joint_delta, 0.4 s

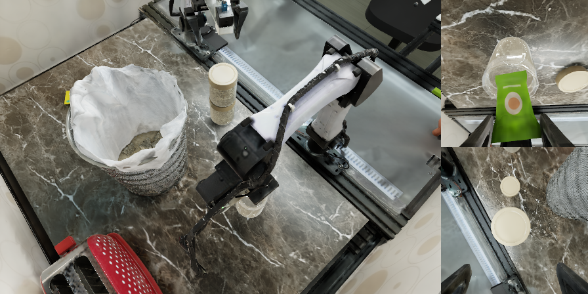R joints 69 89 108 -88 3 5, 121 -15 301, 17 32 -93, 89 -46 1, 93. L joints -4 102 88 -90 0 2, 267 286 152, -24 1 -97, -8 -100 1, 53. Camera 479 406 792, -30 -34 -89, -75 66 0

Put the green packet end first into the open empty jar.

R500500500500500500501 L503548508496501499495
